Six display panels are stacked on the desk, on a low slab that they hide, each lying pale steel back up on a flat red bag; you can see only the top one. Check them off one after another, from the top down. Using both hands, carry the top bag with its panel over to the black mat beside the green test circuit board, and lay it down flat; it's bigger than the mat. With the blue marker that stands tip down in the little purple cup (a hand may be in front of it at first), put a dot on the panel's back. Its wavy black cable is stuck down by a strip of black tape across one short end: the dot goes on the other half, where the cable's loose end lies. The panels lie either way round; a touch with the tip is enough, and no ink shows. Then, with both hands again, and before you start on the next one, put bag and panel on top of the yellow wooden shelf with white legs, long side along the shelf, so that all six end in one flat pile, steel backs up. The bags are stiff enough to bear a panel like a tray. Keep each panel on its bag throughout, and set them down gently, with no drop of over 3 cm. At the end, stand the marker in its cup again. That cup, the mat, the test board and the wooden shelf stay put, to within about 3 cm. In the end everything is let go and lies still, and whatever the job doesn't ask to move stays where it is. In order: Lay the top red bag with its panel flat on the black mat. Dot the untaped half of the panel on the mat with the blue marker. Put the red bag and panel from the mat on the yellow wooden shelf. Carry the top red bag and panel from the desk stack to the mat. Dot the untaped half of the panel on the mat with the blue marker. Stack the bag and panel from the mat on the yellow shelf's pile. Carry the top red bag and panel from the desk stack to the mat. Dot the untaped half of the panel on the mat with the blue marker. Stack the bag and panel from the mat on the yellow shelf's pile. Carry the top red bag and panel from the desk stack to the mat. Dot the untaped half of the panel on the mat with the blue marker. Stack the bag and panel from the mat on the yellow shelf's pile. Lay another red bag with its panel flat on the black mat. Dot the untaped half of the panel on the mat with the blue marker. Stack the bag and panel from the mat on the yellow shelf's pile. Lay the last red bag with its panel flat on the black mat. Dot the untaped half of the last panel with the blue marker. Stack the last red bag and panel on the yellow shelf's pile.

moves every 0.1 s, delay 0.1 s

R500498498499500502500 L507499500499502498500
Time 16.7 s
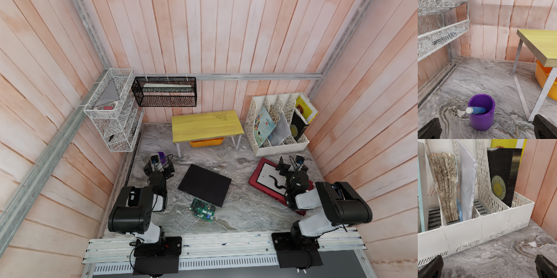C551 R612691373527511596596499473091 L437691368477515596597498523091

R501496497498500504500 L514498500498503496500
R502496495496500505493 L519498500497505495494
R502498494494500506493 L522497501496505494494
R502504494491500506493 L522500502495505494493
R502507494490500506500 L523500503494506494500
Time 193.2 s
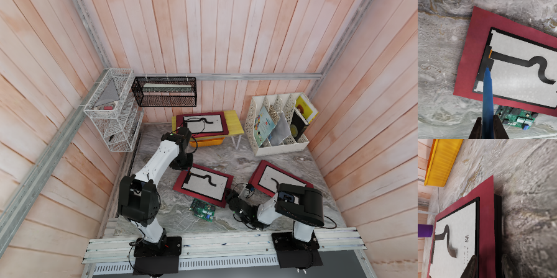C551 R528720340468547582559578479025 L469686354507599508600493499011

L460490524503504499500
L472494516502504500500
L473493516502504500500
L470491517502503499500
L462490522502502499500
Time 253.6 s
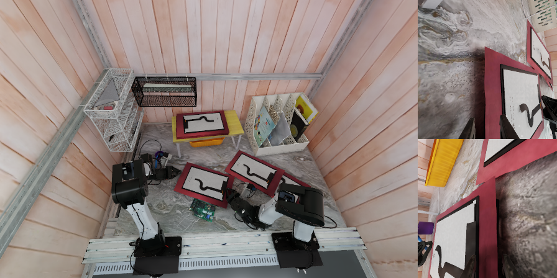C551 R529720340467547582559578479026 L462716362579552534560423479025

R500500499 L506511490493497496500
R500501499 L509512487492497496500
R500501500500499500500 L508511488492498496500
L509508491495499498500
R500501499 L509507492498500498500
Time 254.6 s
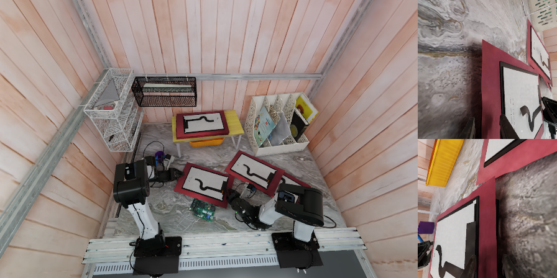C551 R529720340466546582559579480026 L466719361579551534559421481025

L501504493
R499501500500500500495 L501504493498499499495
R499501500500500500495 L501503494498499499495
R499500500500500500494 L500501497499499499494
R499499500500500501494 L500499500500500500494
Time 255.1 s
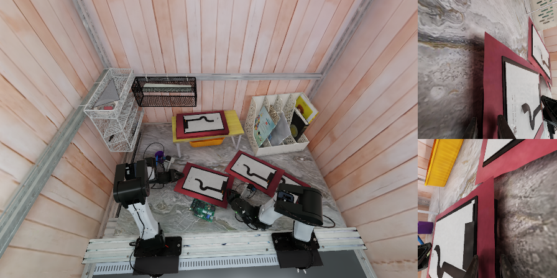C551 R529721340466546582559578480020 L466720359580551533558420483018

R499499500500500501494 L500499500500500500494
R499499500500500500494 L499500500500500501494
R500499500500500500494 L499500500500500501495
R500499500500500500495 L499501500500500501495
R500499500500500500495 L500501500500500501507
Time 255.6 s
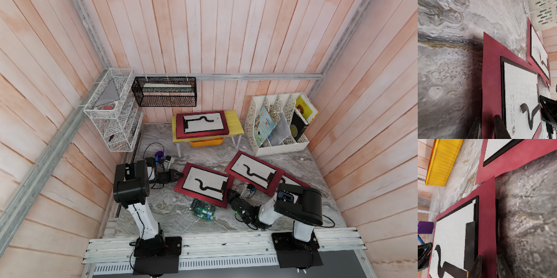C551 R529720340466546582559578480015 L467720359580550533557420483013

R500499500500500500507
hold
hold
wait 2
R498488500 L500491501
R497477500501499501500 L500481502
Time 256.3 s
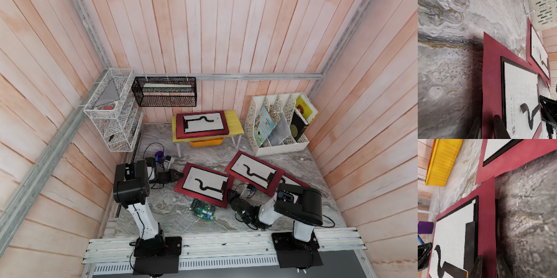C551 R529720340466547582559578480014 L466719359580550533558420483013

R492466501500493499500 L499468503499497500500
R488460502500488497500 L497459506498495499500
R486452514501484497500 L493453510498491499500
R484449523502482498500 L490451513498489499500
R483447528503480499500 L488450514499487499500
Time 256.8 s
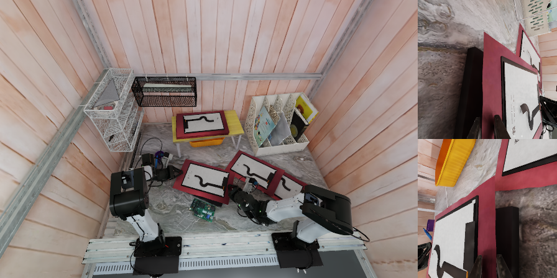C551 R529707344461549578560578481014 L466706359577552537559420489013

R480445529504479500500 L488450514499486499500
R480442531504478500500 L488448514499486498500
R480439532505479500500 L488446516500485498500
R481436533506480501500 L489445516501486498500
R482436533506481501500 L490444515502486499500
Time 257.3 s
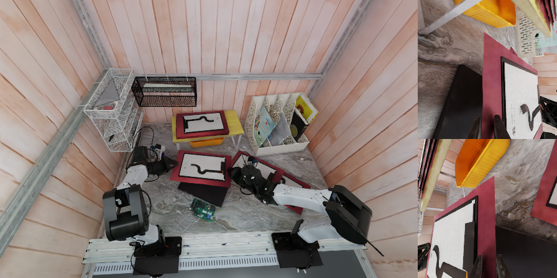C551 R526689359448550569563577490014 L461687362568553550561421501013

R484438533506482502500 L491446515502487499500
R484441533506483502500 L491449516502487499500
R484449535506484502500 L492456520502489500500
R485453537506485503500 L494460524502490500500
R488461540506488503500 L497467531502492501500
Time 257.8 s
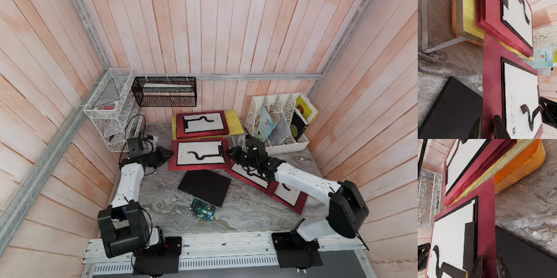C551 R523672373438551560564577500014 L458671366560553560560420511013

R491466541506490503500 L499473536503494501500
R493473534507493502500 L501481534503496500500
R495481535507495502500 L502490539504499500500
R498484540508497502500 L503492544505500500500
R498484547509498502500 L504492551507501500500
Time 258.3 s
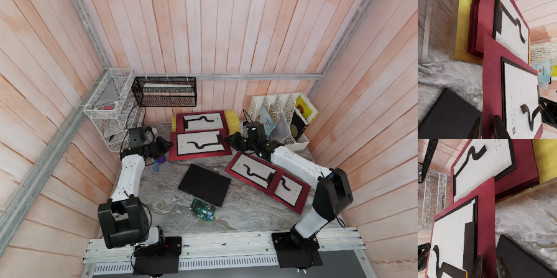C551 R523669388435553554563577500014 L458668378556556561559421518013

R498484550510498502500 L505491555508501500500
R499483551511498502500 L506491556509501500500
R500483549511499502500 L507490555510502501500
R500484550511499502500 L507491555510502501500
R501485551511499502500 L507492556509502501500
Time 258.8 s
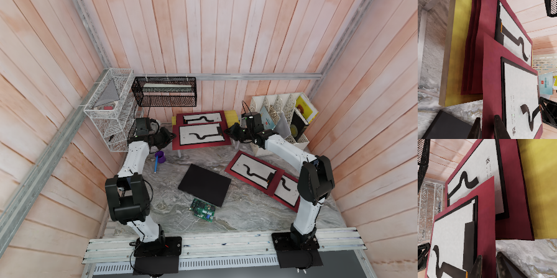C551 R523672404434553553563577500014 L459670393555556561559421518013

R500483542511499502500 L506491547509502501500
R500485542510500502500 L507492546509502500500
R501486543510500502500 L507494547509503500500
R500487547510500502500 L505495551509503500500
R499492545509500502500 L505499548508503500500
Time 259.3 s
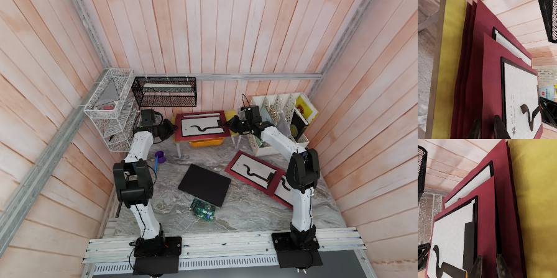C551 R524673419434552555563578501014 L459671408555555563560421516013

R498493537508500501500 L504501539507502500500
R497493531508500501500 L502500533506502500500
R498489522508501501514 L503497524506502500514
R499487516509501501512 L503495518506502500513
R500489513508501501506 L504496512505502500507
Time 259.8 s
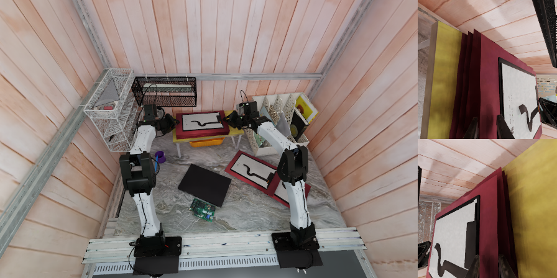C551 R523675427433551554562579502026 L459673417556554563560421515026

R500491513507502500500 L503498511505502500500
R500491513507502500500 L503498511505502500500
R500491513507502500500 L503498511505502500500
R506491512508501501500 L497498509505503500500
R511492511507500501500 L491498505505504500500
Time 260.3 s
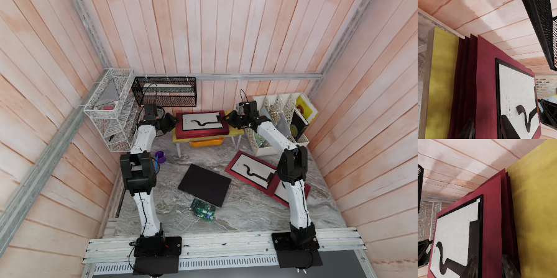C551 R523675427433551554562578503026 L459672419555553565560421513026

R517492510506500501500 L485498501503503500500
R522493510505501501500 L480498499502502500500
R522488502505501502500 L478494492
R521483494504502501500 L482491485
R515468479505501502500 L492487471
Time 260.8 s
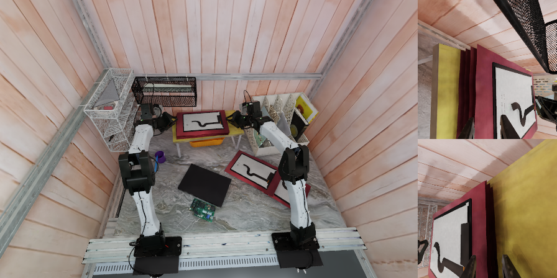C551 R530679429434552555563578503026 L454671419556550566561421508026

R513455467505502502500 L501480460498502499500
R513455464505502503500 L505479453498503499500
R513456467507503504500 L507480454500504499500
R512461469508503505500 L508490454499505499500
R512468468507504505500 L509499454498506499500
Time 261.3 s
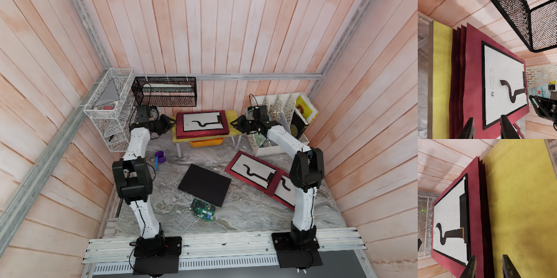C551 R535674415436555554564577499026 L457665406559550564561421506026

R513470467507504505500 L511501453498506499500
R513468465507505506500 L512500451499506499500
R513466464507505506500 L514498449499506499500
R514466463507505506500 L515497450500507499500
R510468474508504506500 L512497462500505499500
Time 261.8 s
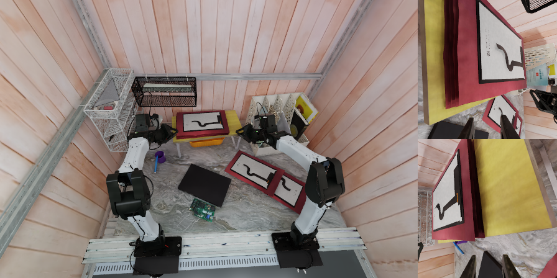C551 R542674399438555555563577495026 L461665390563551559561421503026

R511474474507504506495 L517501463498506499500
R513478471506504506495 L521505462497506499500
R513481472505503505500 L520508464496505499500
R517480472505504506500 L525509465496505499500
R519481472506504506500 L529510469495505499500
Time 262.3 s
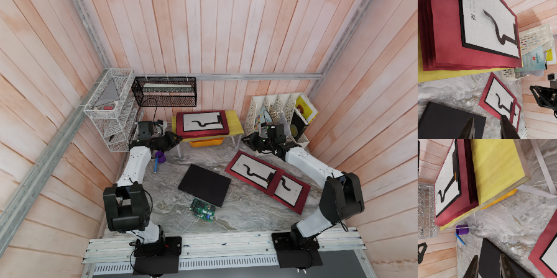C551 R547672386438554557561579493021 L469665379567551555561421498026

R519487472504504506500 L529512472495505499500
R519489476504503506500 L531513479496504499500
R519489480505503506500 L532513486497503500500
R520493480504503506500 L536514489497504500500
R513490485505502506500 L525511493498502501500
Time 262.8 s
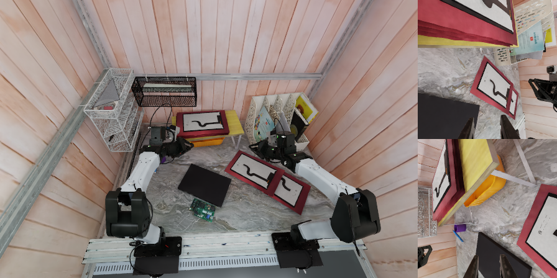C551 R557676376441555559560579487021 L485669372573551545560420492026

R512489487505501506500 L524513497497501501500
R513491487505501506500 L527519499496502501500
R517495484505502506500 L533523500496503501500
R512492487505501505500 L526522500496502501500
R511491488506500505500 L525518502497502501500
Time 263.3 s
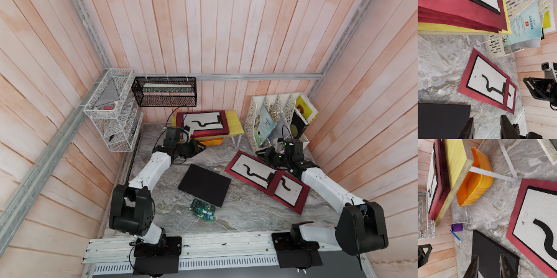C551 R564680370442555561557580482021 L500672371577551538559421486026

R513492488506500505500 L528516503498502501500
R517497484505501505500 L534518504498503501500
R512493487506500504500 L528513503498502500500
R511493488506499504500 L527510505499502500500
R512494487506499503500 L529509506499502500500
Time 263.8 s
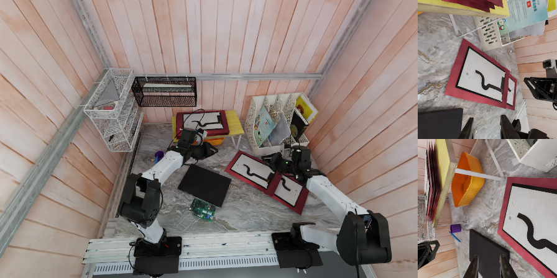C551 R572684366443553562554582479021 L514677372580551532558421481026

R516499484505499503500 L535511507499504500500
R510496487506499503500 L528512504499503501500
R510498486505498503500 L527513503498503501500
R511499484505498503500 L529513504499503501500
R516501483505499503500 L536514506499504501500
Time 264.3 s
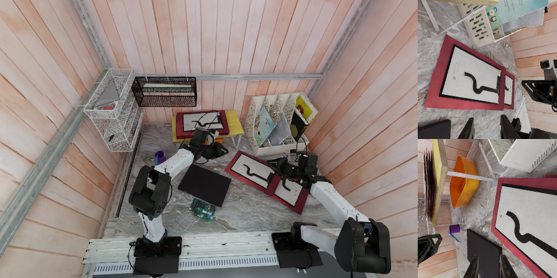C551 R579687362444552564552583477021 L527680373583550526556421476026

R510499485505498502500 L528513503498502501500
R509500485504498502500 L527514503498502501500
R511501484504498502500 L528514504498503501500
R516504482504500502500 L536515506498504501500
R510502485504498502500 L527515504498503501500
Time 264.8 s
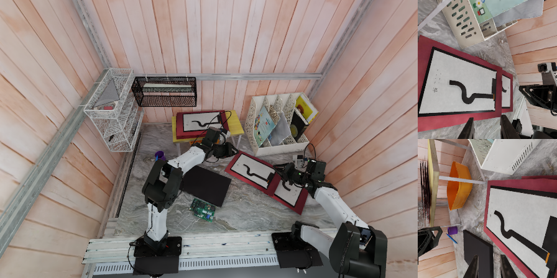C551 R587691357446552567550583475021 L542683375585549519553421470026

R509507484503499502500 L526520500497503502500
R511511484502499502500 L525524501497503502500
R512514483501501502500 L525525504497503502500
R510518485501500503500 L522532502497502502500
R507520487501499503500 L517534500497502502500
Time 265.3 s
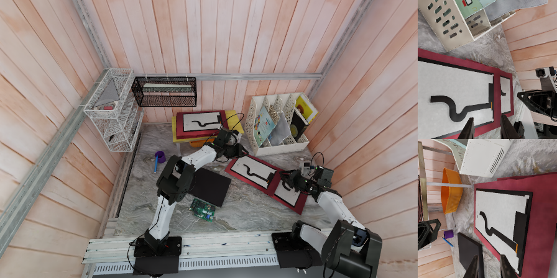C551 R594697352449553568547583470021 L554690375586550512551421466026

R504516491502499503500 L510528501497501502500
R503511494504498501500 L507525503
R502507497507498500500 L506520503499500501500
R503507498506498500500 L506519503
R501505498506498500500 L505519502499501501500
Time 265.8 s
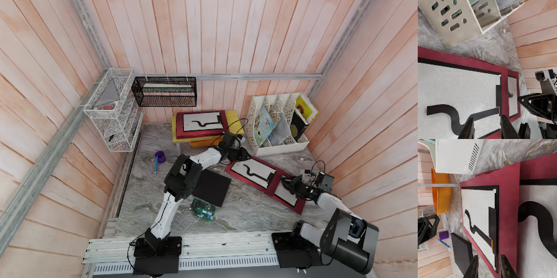C551 R597707348449556566545582465021 L559698375586550510550421466026

R502501501506498500500 L503518501
R501500501506499501500 L501516501
R501500500505499501500 L501515501
R501501499505500501500 L502515501
R501500500505500501500 L502516500
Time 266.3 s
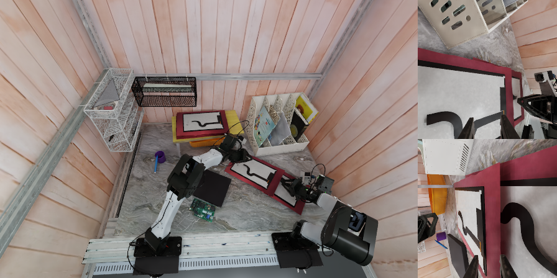C551 R599710347450556566544582464021 L560701376586550509550421465026

R500499500505499501500 L501515500
R499496501505499501500 L499512500
R498494502505498501500 L498510500
R497493501505498501500 L498509501
R497494501505498501500 L498509500
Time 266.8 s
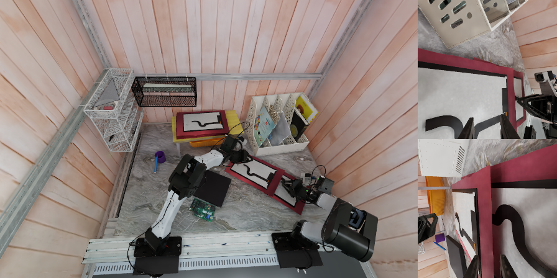C551 R600712347450556566544582464021 L561703376586550509550421465026

R497493501505499502500 L498509500
R497494501504499501500 L498509500
R498495501503499501500 L498507500
R499496501 L498504500
R500498501 L498502500
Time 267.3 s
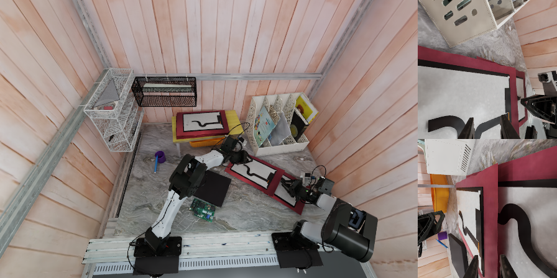C551 R599710347449552568544584468021 L561705376586551508550421466026

L498502500
L498502500
L498502500
L498502500
L499502500
L499501499
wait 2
R499503500499501500500
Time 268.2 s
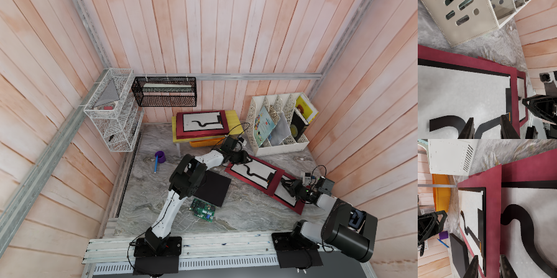C551 R599710348448552568543584468021 L561705376585551509551421466026

R499506501498501501500
R498509502498502501500
R499509502
R498510503
R498510505500500498500
R498509504
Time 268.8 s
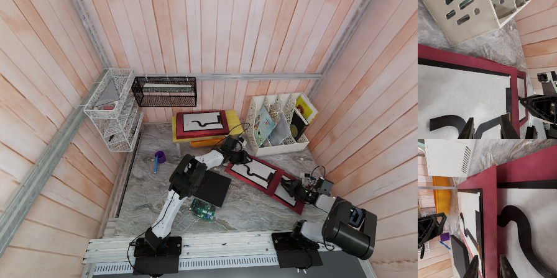C551 R599712348449551569541585468021 L561705376585551509551421466026

R499508503
R501505503
R500505502
R500505500
R499505500
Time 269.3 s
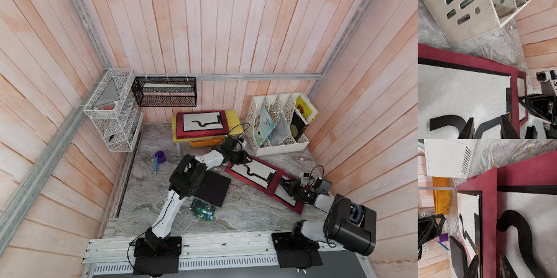C551 R599712349449551570543585469021 L561705376585551508551421466026

R499505499
R499504499
R500502499
hold
hold
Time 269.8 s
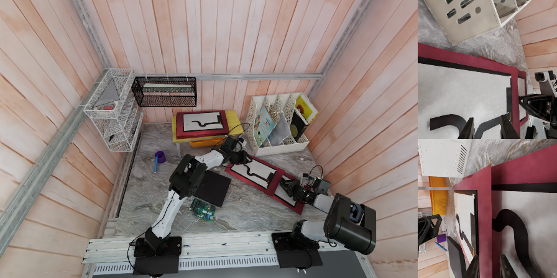C551 R598714349450552569543584467021 L561705376585552508551421466026

hold
R498501502499500501500
R495502503498501502500
R493502505499500501500
R493500507502500499500
R496499506
